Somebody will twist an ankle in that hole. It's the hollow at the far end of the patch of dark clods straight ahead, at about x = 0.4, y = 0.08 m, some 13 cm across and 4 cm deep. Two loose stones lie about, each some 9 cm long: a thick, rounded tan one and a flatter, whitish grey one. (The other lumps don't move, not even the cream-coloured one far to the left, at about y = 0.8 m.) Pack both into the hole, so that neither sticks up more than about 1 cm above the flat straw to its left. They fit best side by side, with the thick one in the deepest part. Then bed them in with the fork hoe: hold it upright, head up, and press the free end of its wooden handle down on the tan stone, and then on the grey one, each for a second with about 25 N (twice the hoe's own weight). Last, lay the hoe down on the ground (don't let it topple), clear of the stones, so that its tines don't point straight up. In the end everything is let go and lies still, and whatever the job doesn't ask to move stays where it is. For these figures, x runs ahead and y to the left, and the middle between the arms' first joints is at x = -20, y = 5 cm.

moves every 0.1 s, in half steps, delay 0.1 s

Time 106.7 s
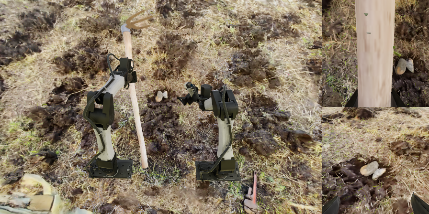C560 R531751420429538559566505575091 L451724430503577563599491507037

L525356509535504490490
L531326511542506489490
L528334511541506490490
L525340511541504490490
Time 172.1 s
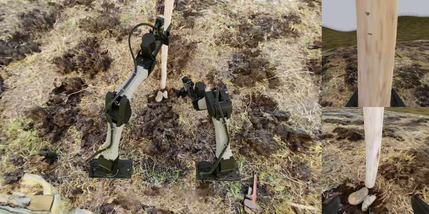C560 R524739430433520572573497568091 L508640454543476587590509458037

R527584442469484494500 L494458486509502492490
R519584448470486498500 L494458486509502492490
R516586448470488501500 L494458486509502492490
R516590448467488501500 L494458486509502492490
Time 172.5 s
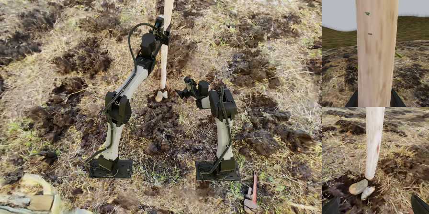C560 R527739428432526569570494571091 L508640454543476587590509458037

R519590448466490500500 L494458486509502492490
R520586449467490501500 L494460486509502492490
R520582449467490501500 L496468487504502493490
R514582452469490503500 L497478491
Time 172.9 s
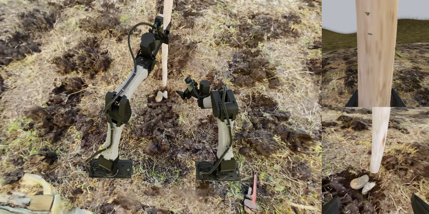C560 R530740426432530566568494573091 L508637454542472586591508458037

R509582455472492505500 L499488493
R504582456470494507500 L500494494
R504586456469494508500 L499496496
R504584456469494508500 L499496496
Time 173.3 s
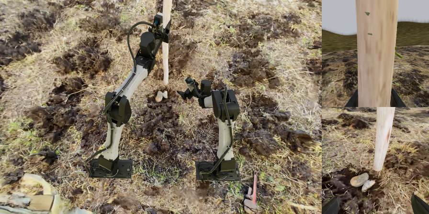C560 R530740426431531566567493574091 L508635453542471586591507458037

R504584456469494508500 L499498496
R504584456469494508500 L499498496
R504584456470494507500 L499498496
R504584456470494507500 L499498496
R506578463473496507500 L499498496
R503576466475496506500 L499498496
R503576466475496506500 L499496496
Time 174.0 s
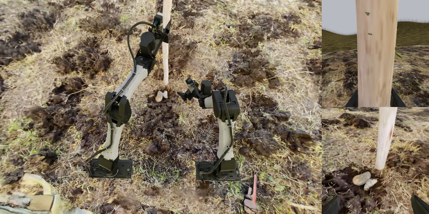C560 R531741424430532564566494575091 L508635453542471586591507458037

R504576467475498506500 L499496496
R504576467475498506500 L497494494
R504574467475498506500 L499490493
R503574469475498506500 L499490493
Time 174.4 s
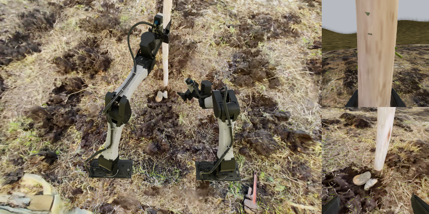C560 R531741424430532564566494575091 L508636453542472586590507458037

R503574469475498506500 L497490494
R503574469475498506500 L499490493
R503574469475498506500 L499490493
R503574469475498506500 L497490494
R503570472476498504500 L499490493
R503562477479498504500 L499490493
R502542484486498503500 L499490493
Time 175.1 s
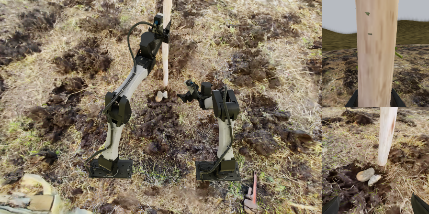C560 R531747421429536561566501575091 L508636453542472586590507458037

R500526492491500503500 L499490493
R501522493494500503500 L497490494
R501524493493500501500 L499490493
R501524493493500501500 L489490491
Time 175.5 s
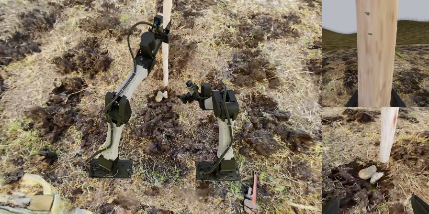C560 R531747421429536561565502576091 L508636453542472586590507458037

R501524493 L482488490
R501524493 L458484483
R501524493 L435482477
R501524493 L421472471496498499490
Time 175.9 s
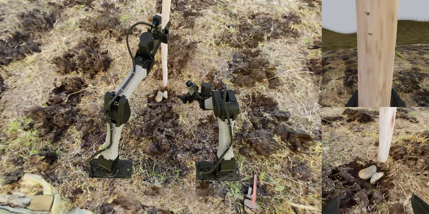C560 R531747421429536561565502576091 L505637454543473586590507458037

R500524492 L415460466492496497490
R500520494 L422452459482492493490
R499512496 L434454453473492493490
R500508497 L444476454468490490490
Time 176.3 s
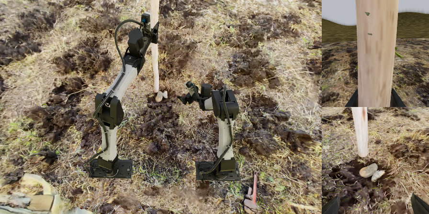C560 R531749420429537560565504575091 L490637451538486592593502462037

R500508497 L451494462466488491490
R500508497 L452520469463486491490
R500508497 L448536473463484494490
R500508497 L444542477467484496490
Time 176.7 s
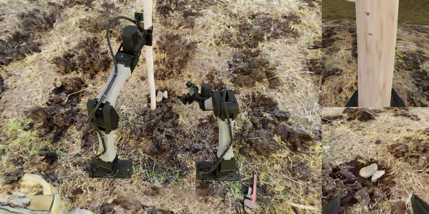C560 R531749420429537560565504576091 L484643446533507594594493467037

R500506497 L441540480472482494490
R499504499 L451526479480486494490
L458534474480488497490
L463550474479490498490
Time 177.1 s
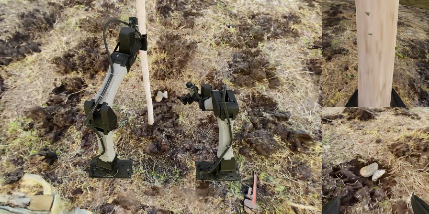C560 R531749420429537560565504575091 L475653443524525594597487478037

L470556476477492500490
L470576479473492501490
L469592483472492503490
L470590484472492503490
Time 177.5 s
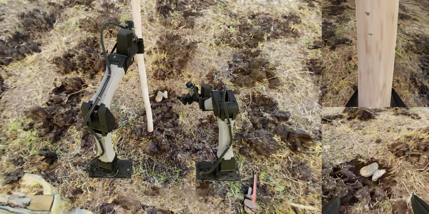C560 R531750420429537560565505575091 L471660440521534592597485483037

L469594486470492504490
L469596483473492504490
L473588487477492503490
L473596484476494504490
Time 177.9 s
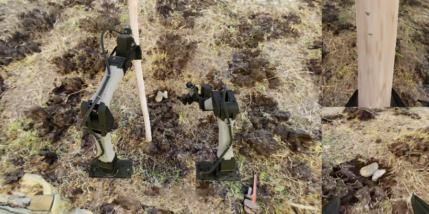C560 R531750420429537559565505575091 L466672438517547587598484489037

L473598484473494504490
L476594484475494506490
L475602483473494504490
L475616483470494504490
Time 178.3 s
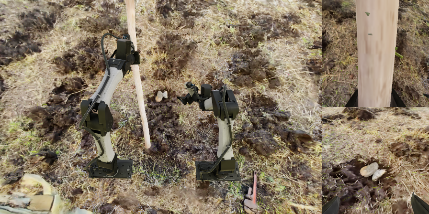C560 R531750420429537559565505575091 L462682436514554583599484494037

L476618484469496505490
L476628484469496505490
L477638486466496505490
L480642486466498505490
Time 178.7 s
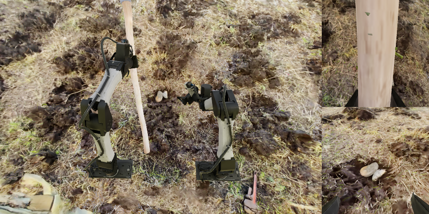C560 R531750420429537559565505575091 L458690434511561579599484499037

L482652487465498507490
L479670487460498508490
L486660489462498507490
L492644489466500505490
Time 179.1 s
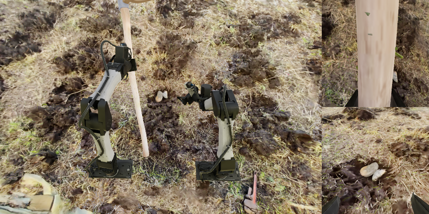C560 R531750420429537559565505575091 L455697433508566575599485502037

L493640484467500504490
L487650482465500507490
L482668482462500507490
L485660482462500507490
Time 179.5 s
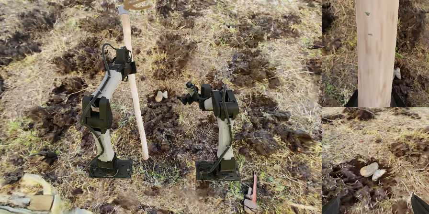C560 R531750420429537559565505575091 L454704432507569572599486504037

L487646479465500507490
L490640473466502505490
L489652472463502505490
L490642473466502505490
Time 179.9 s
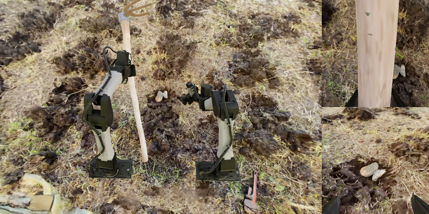C560 R531750420429537559565505575091 L452711432506573568599487506037

L485664470460502505490
L487652470463502505490
L487652467463502505490
L486664463460502505490
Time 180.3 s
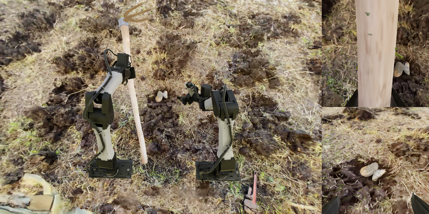C560 R531750420429537559565505575091 L450719432504577564599488508037

L490648465463502505490
L487664462460502505490
L489646460463504505490
L488644459463504505490
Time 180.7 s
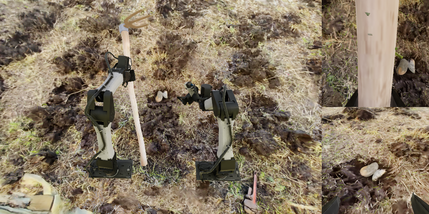C560 R531750420429537559565505575091 L448727432503581559599489510037

L483656457462502504490
L488642459465504504490
L485658456460504505490
L490640453465504504490
